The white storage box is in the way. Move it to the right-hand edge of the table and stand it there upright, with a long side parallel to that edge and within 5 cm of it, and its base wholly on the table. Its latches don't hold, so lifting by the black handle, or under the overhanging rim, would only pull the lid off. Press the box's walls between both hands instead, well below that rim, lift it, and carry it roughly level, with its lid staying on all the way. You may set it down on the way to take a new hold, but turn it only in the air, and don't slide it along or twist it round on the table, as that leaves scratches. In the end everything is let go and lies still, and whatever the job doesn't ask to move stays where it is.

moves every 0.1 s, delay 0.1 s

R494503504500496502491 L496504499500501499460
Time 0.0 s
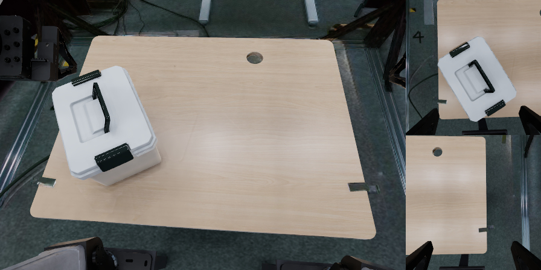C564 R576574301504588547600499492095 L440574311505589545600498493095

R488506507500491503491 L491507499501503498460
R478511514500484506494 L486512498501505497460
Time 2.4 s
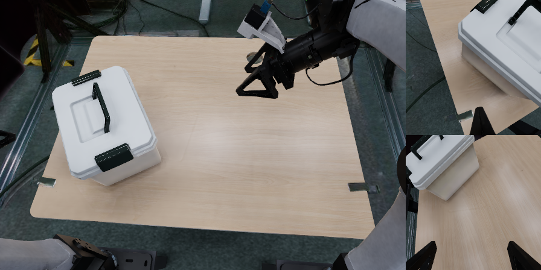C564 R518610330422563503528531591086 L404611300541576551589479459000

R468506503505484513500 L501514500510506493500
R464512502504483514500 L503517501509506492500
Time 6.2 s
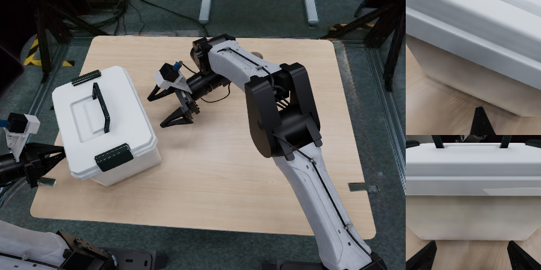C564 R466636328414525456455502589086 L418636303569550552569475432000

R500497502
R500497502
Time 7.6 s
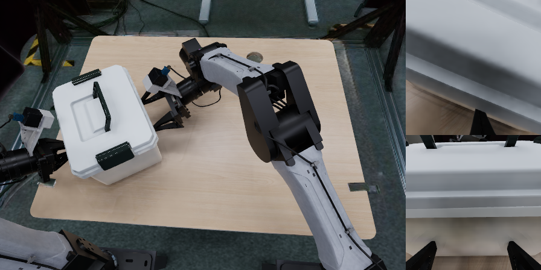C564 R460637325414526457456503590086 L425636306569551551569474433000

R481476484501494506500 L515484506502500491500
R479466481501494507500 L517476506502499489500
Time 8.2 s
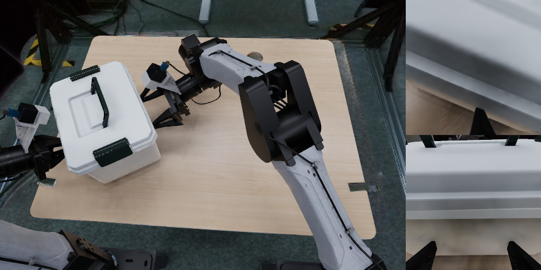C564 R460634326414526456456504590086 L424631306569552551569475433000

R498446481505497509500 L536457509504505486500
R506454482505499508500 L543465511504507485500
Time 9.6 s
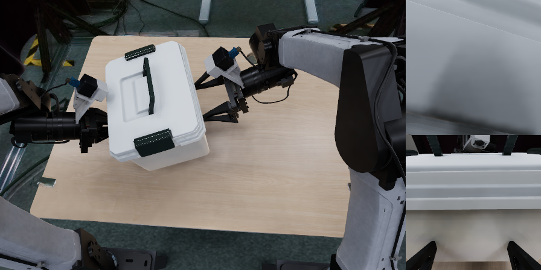C564 R495620323407530479479503598086 L456625313586547522537475410000

R518490488504501501500 L553473514502511480500
R520491488504502501500 L556473513502512479500
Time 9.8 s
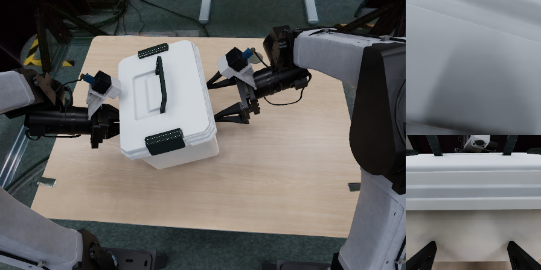C564 R501620323406531483484503599086 L462625315587546517531476408000

R516491489503501501500 L552473512502510479500
R519492489503502501500 L555472510501511479500
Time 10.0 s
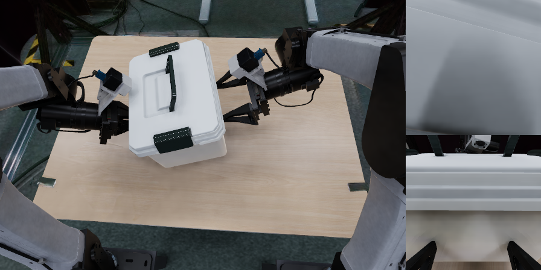C564 R507619323406532487488503599086 L468626316589545511524475406000

R520492490503502500500 L557470510501512479500
R516493490503502501500 L554470509500511479500
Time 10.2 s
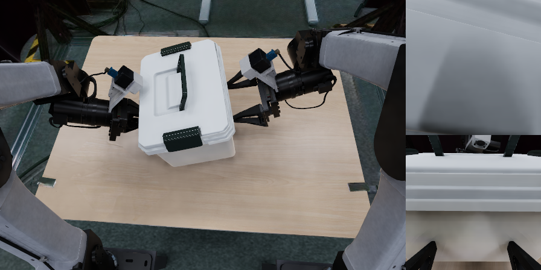C564 R512619322406533491491503600086 L473626317590544506518475405000

R519493491502502500500 L557470508500512479500
R520493491502503500500 L559469506498513478500
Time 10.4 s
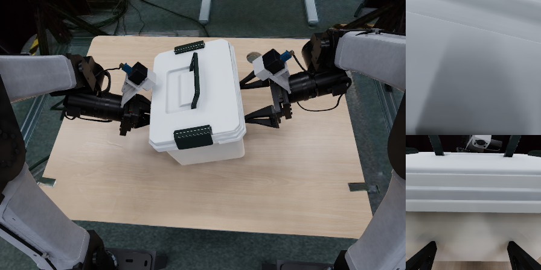C564 R518619322406535495496503600086 L478626318590543500512475404000

R517493492502502501500 L556469505498511478500
R517494493501503501500 L557468504498511478500
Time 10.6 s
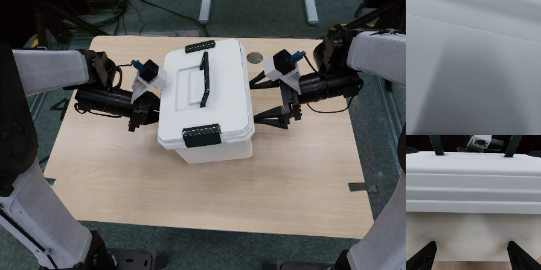C564 R524619322407536499500503600086 L484627320591542494505475403000

R516494494501502501500 L556468502498511479500
R512499497502502502500 L553472505500511479500
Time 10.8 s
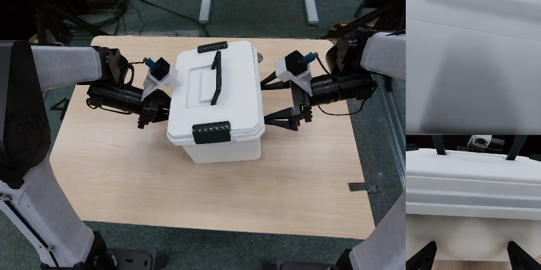C564 R529619322407538502503503600086 L489627321591541489500474403000

R508502499503501502500 L549476504500510479500
R496510498503499503500 L537485499498506480500
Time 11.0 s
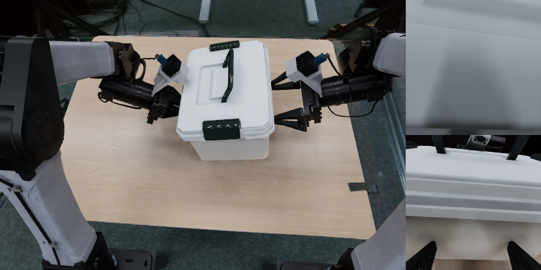C564 R534620322408539506507502600086 L493627322590540485495475403000

R489516498503497504500 L529492497498504481500
R487521499502497504500 L525494497499503482500
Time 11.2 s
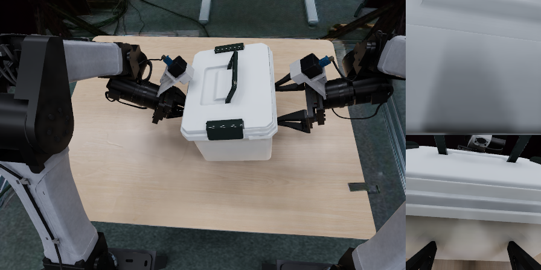C564 R535621322408540507508501600086 L495630323590539483493474404000

R488522499501497503500 L523495498500502482500
R491524499500497502500 L521495498500502484500
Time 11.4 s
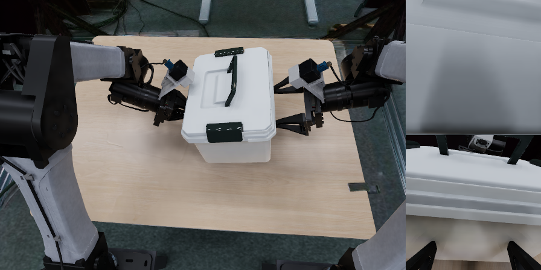C564 R535624322409540508508500600086 L495633323590539482492473404000

R492524499500497501500 L519495499500501485500
R494524498498498500500 L516498499500501488500
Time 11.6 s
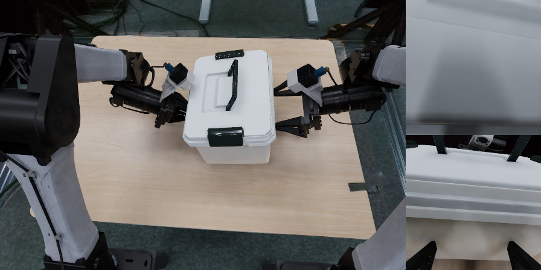C564 R536627322409541508508499600086 L495635323591538482492474404000

R496524497497498499500 L513501498499501490500
R502518496497498498500 L506499499499501492500
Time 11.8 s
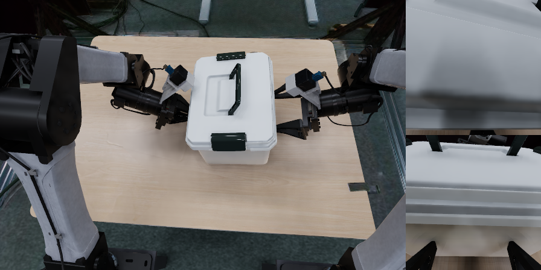C564 R536630322410542508508498600086 L496636323591537483492474404000

R506512496497498499500 L501498500499500493500
R509508496497499499500 L496498501499500495500
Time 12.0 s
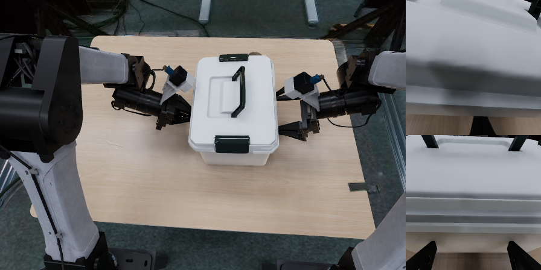C564 R537632322410544508507498600086 L496636322592535482492474404000

R510506496497499499500 L494499504500500497500
R511504497497499499500 L493499505
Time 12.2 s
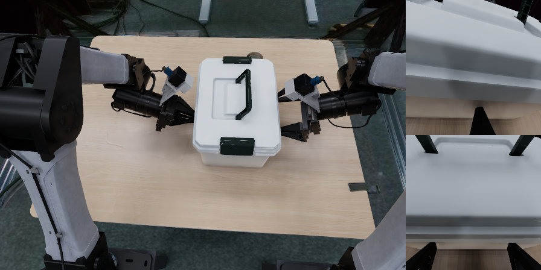C564 R537633322410544507507498600086 L496635321592533481490473404000

R512503496497499499500 L491499506
R513503496496499499500 L490499505
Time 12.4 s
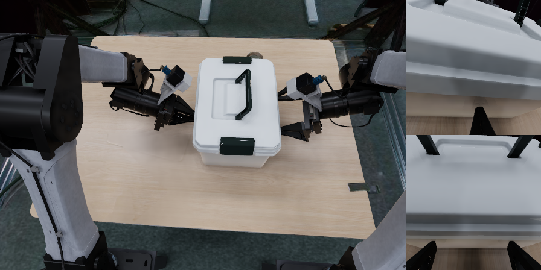C564 R538632322410544507507497600086 L495634322593533481490473404000

R512503494496499499500 L490499505
R512504494496499499500 L490500504
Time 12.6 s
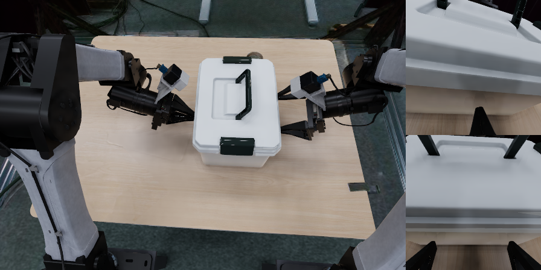C564 R540631322410544508507497600086 L493633322593532481490473404000

R509505493495498499500 L492501504
R507506494495498498500 L495503503
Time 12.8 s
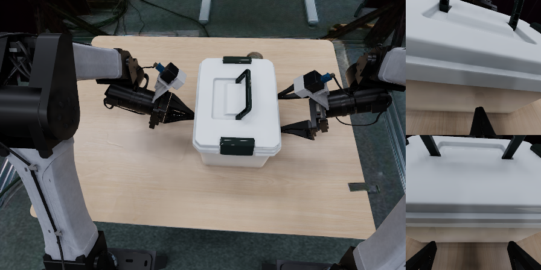C564 R541630322410543508508497600086 L492633322593532482490473404000

R505508494495498498500 L497504503
R504508494496499498500 L498505504
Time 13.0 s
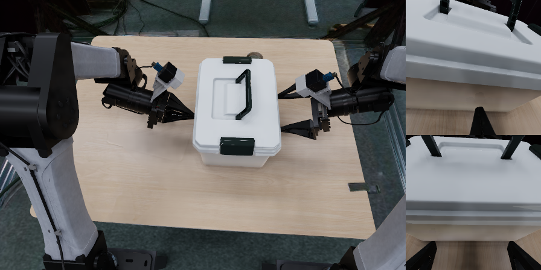C564 R542630322410544508507497600086 L492632322593532481490473404000

R504508495496499499500 L498505504
R504508495496499499500 L498506505
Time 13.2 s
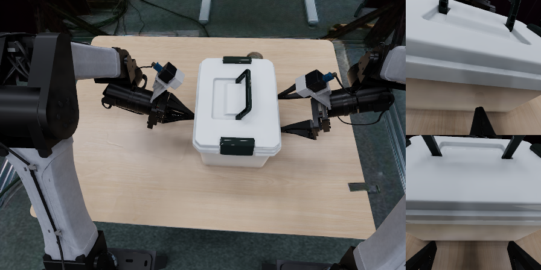C564 R542630322410544508507497600086 L492632322593532481490473404000

R503507495496499499500 L498505504
R502505497 L499503503
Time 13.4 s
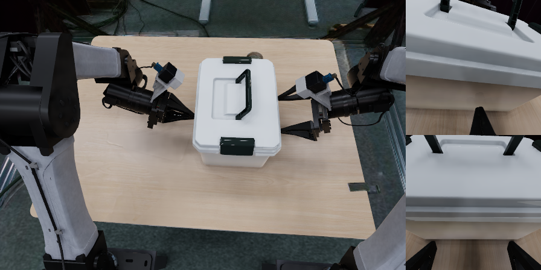C564 R542631321411544507507499600086 L492633322593532481490473404000

hold
hold
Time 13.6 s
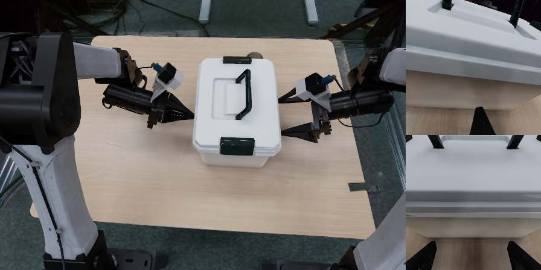C564 R543632321411545505506501600086 L491633323593532481490473404000

hold
hold
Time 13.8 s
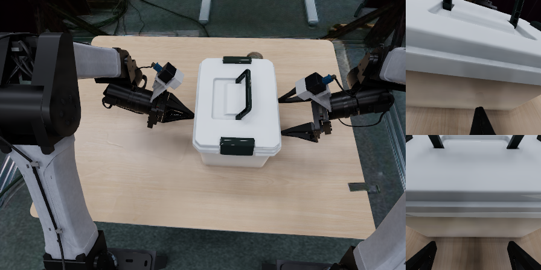C564 R543632321411545505506501600086 L491633323593532481490473404000

hold
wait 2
R504502501497502502460 L498501501501500502540
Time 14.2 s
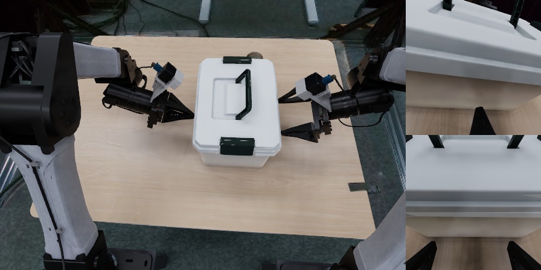C564 R543632321411545505506501600086 L491633323593532481490473404000

R509504502494503504460 L497501502502500503540
R511507503490505507460 L494502504504500506540
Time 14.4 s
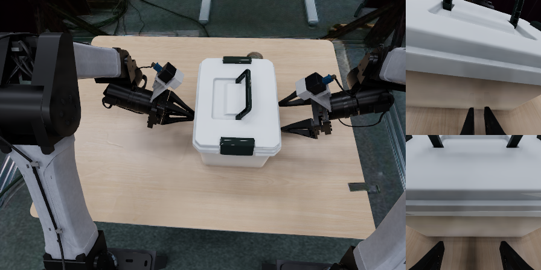C564 R543633321411545505507502600058 L491633323593532481490474404026

R509507503488506509460 L492503505505500508540
R503503501490505509462 L492501504505500508538
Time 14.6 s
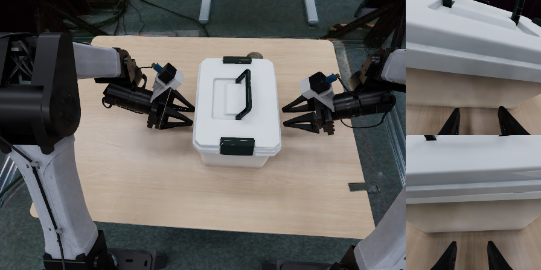C564 R546635322410543505509508599028 L491634323592534482490474404056

R496498502492504509483 L495499504505500507519
R492496503493504509500 L498496503505500506500
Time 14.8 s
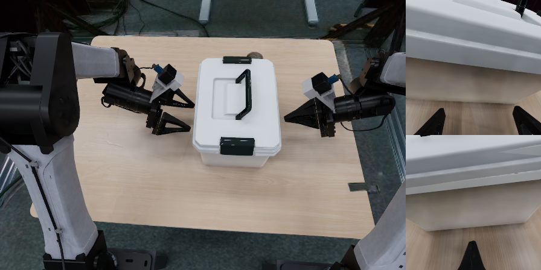C564 R547637322409541504511514598000 L490636324591537482491475404082

R490496505493504509500 L499494503506500506500
R489497505492504509500 L500493502506500506500
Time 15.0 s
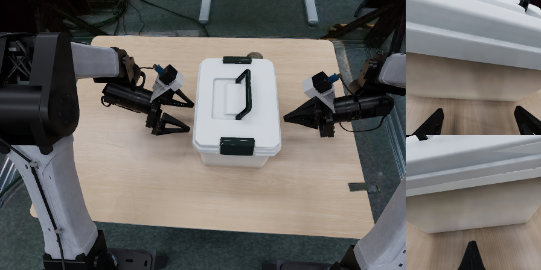C564 R546637322408538504511516598000 L489636325590539482491476403084

R489497505492504509500 L501494501505501506500
R489496503494503507500 L501495500503501504500
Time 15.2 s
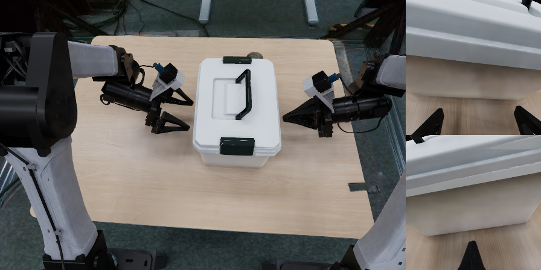C564 R546638323407536505513520597000 L489636325590541484492478403084

R490495502496502505500 L501495499502500503500
R492494501497501504500 L501494499502500502500
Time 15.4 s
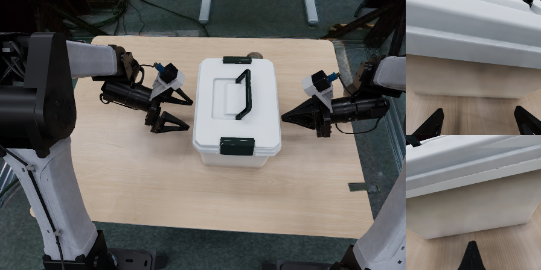C564 R545638323406534505513522597000 L489636326589543484493479403084

R493495501497501503500 L502494499502500502500
R493495501498501503500 L502494498502501502500
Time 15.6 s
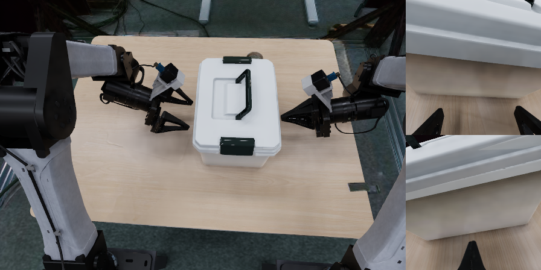C564 R545638323406534505513523596000 L489636326589543484493479403084

R493496501498501503500 L502494498
R494496501498501503500 L501496498
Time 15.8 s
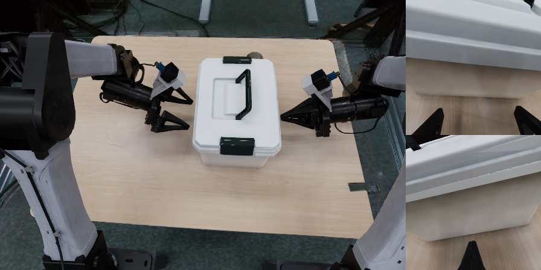C564 R545638323406533505513523596000 L489636326588544484493480402084

R497497500 L500499498
R499498500
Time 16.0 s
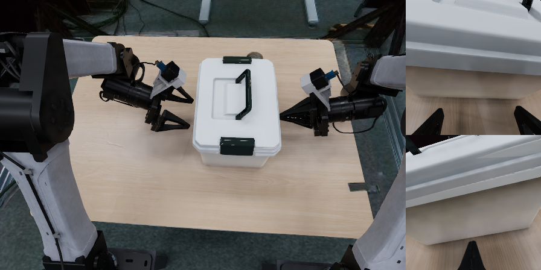C564 R544637323405532505513524596000 L489635326588545484492481402084

hold
hold
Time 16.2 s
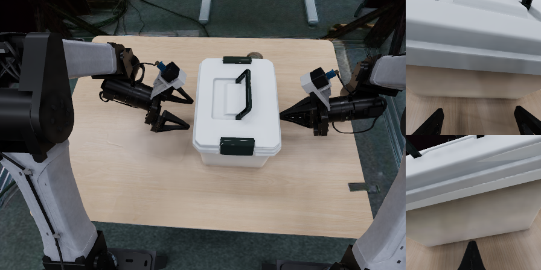C564 R543636323405531505514525596000 L489635325588545484492481402084

hold
hold
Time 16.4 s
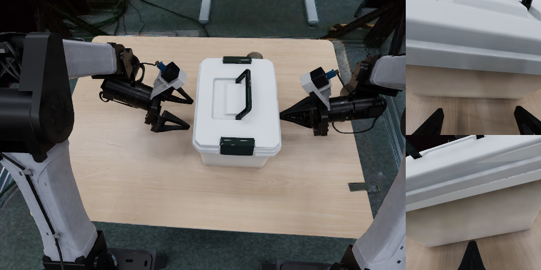C564 R543636323405531505514525596000 L489635325588545484492481402084

R492501500501499499500 L509499499
R483500502 L519498498500499500500
R479500502 L523498498
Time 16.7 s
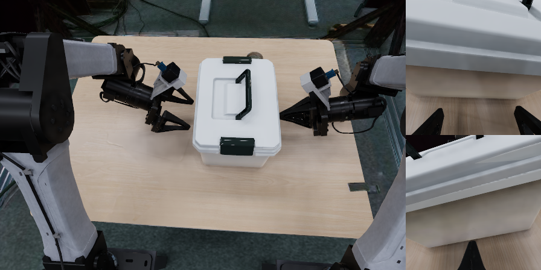C564 R542637323405531505513527595000 L490635325588545484492480402084

R480497504503499499500 L522496502
R485490506505500500500 L518493506502499496500
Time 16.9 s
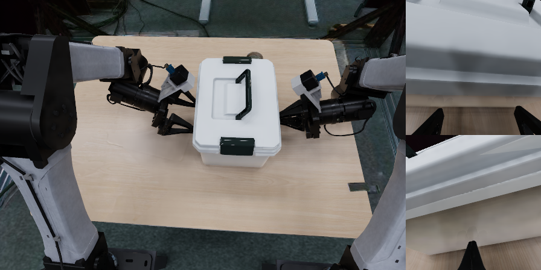C564 R538639322405530502512530595000 L494635323587546482491479403084

R488486507506500501500 L516491505502499494500
R489486506506500502500 L514491503502500493500
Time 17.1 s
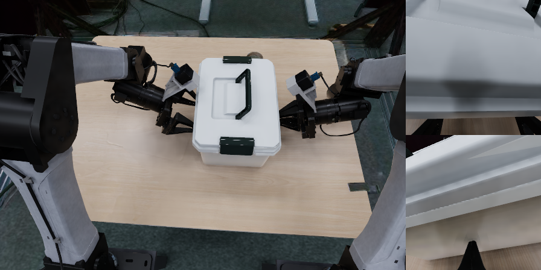C564 R537639322405531502512531594000 L496635323587546483492479403084

R488486504506499502500 L514490502502501493500
R487485503506499503500 L515488501502502492500
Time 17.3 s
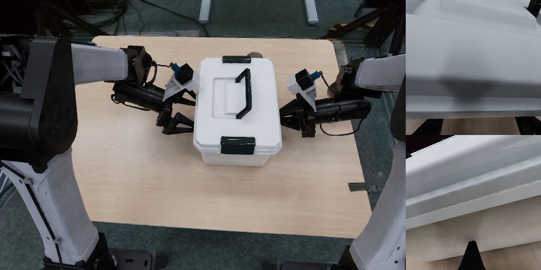C564 R537639323405531503513531594000 L496635324587546484493479403084

R486485502506499503500 L516487500502502491500
R484477502505499504500 L518479499502503490500
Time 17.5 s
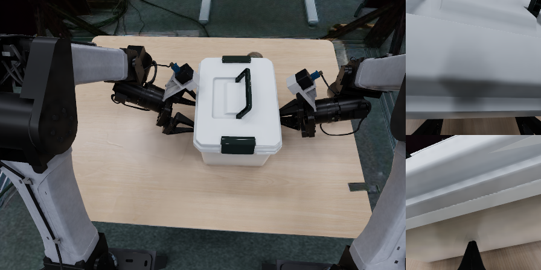C564 R537639323405531503513531594000 L496635324587546484494479403084

R483469502505499506500 L520470497501503488500
R483458502504499506500 L522459497501503487500
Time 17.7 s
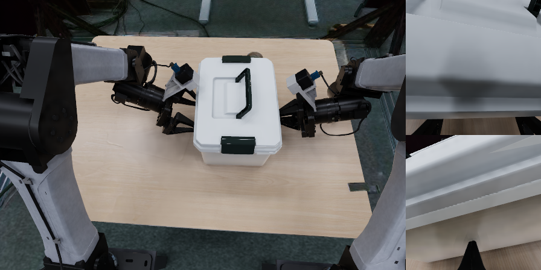C564 R537638323405531503513531594000 L496635324587546484494478403084

R483447502504499507500 L523448497501503487500
R487442501504501507500 L527444499503504486500
